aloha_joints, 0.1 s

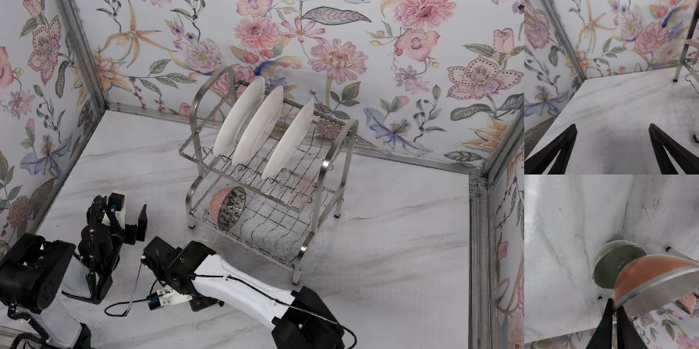R joints 69 114 99 -68 21 -56, 201 57 129, 38 -2 -93, 78 55 31, 5. L joints -2 91 11 71 -8 9, 363 323 112, 98 13 -16, 10 -98 -18, 94. Camera -251 -175 1204, 58 14 -80, 24 -97 0
[-0.028, 1.590, 0.191, 1.232, -0.136, 0.157, 1.00, 1.209, 1.982, 1.735, -1.186, 0.369, -0.974, 0.05]

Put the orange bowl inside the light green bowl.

[-0.028, 1.590, 0.191, 1.232, -0.136, 0.157, 1.00, 1.224, 2.015, 1.697, -1.230, 0.412, -0.962, 0.00]
